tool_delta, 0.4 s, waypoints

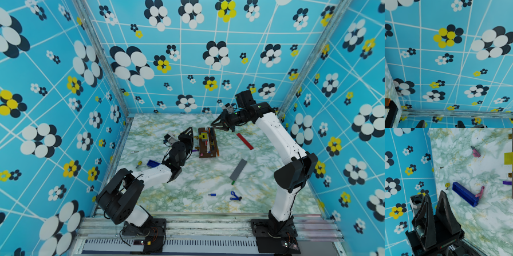R 100 581 506, -80 58 16, 57 82 -10, 16. L -17 636 516, 27 0 96, -5 -100 1, 27. Camera 883, -1 77 64, 100 1 0

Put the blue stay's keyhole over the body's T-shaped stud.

R500500500500500500501 L494518499494498497501
